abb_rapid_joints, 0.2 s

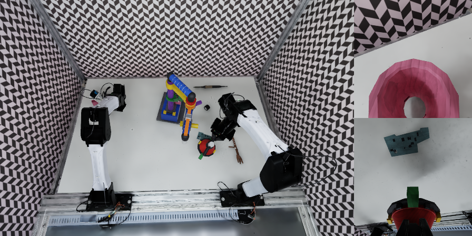R joints 15 88 74 -74 -18 49, 250 -182 145, -6 29 -95, -55 -81 -21, 14. L joints -1 137 98 -34 -54 -59, 496 430 27, 19 80 -57, 94 -32 -14, 34. Camera -92 19 943, 49 -3 -87, -3 -100 2
T_ROB_R: MoveAbsJ [15.3,88.4,73.8,-73.6,-17.8,48.7], vmax, fine, tool0;
T_ROB_R: g_MoveTo 13.8;
T_ROB_L: MoveAbsJ [-0.6,136.6,98.0,-33.5,-53.7,-59.2], vmax, fine, tool0;
T_ROB_L: g_MoveTo 33.6;

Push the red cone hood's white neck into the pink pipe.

T_ROB_R: MoveAbsJ [14.9,90.0,74.1,-71.0,-17.4,47.9], vmax, fine, tool0;
T_ROB_R: g_MoveTo 0.0;
T_ROB_L: MoveAbsJ [-3.5,129.6,89.0,-26.6,-54.3,-56.0], vmax, fine, tool0;
T_ROB_L: g_MoveTo 0.0;
